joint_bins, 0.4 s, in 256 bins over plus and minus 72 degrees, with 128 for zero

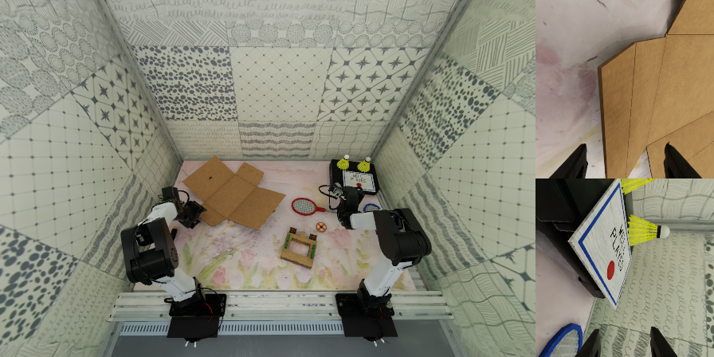R joints 5 103 41 41 43 -75, 442 -382 107, 73 -62 -27, 22 -16 96, 39. L joints 21 94 56 -32 26 -39, 346 359 53, 41 -31 -86, 71 -48 51, 58. Camera -94 53 859, 63 0 -77, 0 -100 0

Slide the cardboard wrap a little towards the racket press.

116 147 119 175 99 111 105 128 128 128 129 128 128 0
